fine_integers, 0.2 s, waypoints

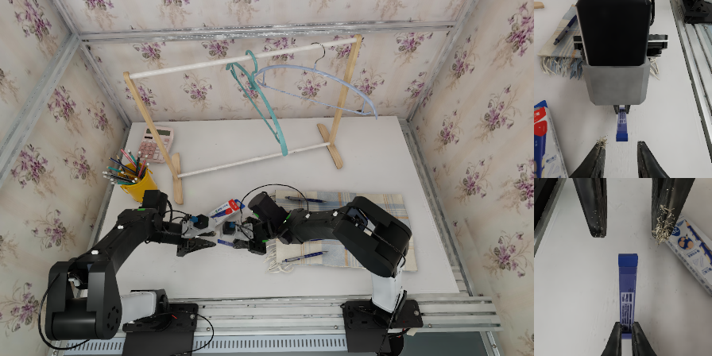R 197 101 49, -7 75 -66, 100 9 -1, 10. L 192 167 107, 6 -82 -57, -100 -8 0, 29. Camera -129 -7 923, 54 1 -84, -1 -100 -2
19692,10111,4934,-16246,-17755,-7308,1004,19202,16692,10719,17165,-15805,8955,2856

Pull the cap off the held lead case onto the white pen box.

19747,10006,4982,-16297,-17768,-7324,0,19260,16292,10119,17300,-15770,8951,2835
